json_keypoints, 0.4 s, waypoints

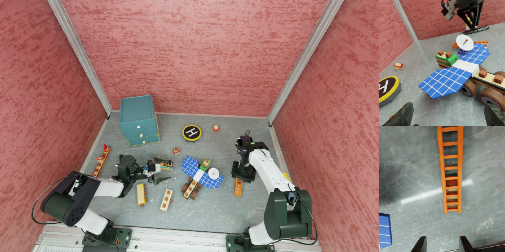R 253 -271 112, -7 2 -100, -31 -95 0, 37. L 270 73 135, 27 -95 -14, -93 -22 -29, 77. Camera -78 -48 896, 63 3 -77, 6 -100 1
{"right": {"points": [260.7, -273.2, 231.6, 261.5, -243.7, 111.8, 243.6, -297.8, 112.0]}, "left": {"points": [238.0, 187.6, 152.2, 225.4, 62.7, 120.8, 315.6, 84.1, 149.0]}}

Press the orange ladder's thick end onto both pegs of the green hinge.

{"right": {"points": [242.2, -285.1, 196.5, 248.6, -257.5, 76.7, 235.2, -311.5, 76.4]}, "left": {"points": [237.9, 187.7, 152.1, 225.1, 62.8, 120.6, 315.6, 84.2, 148.9]}}
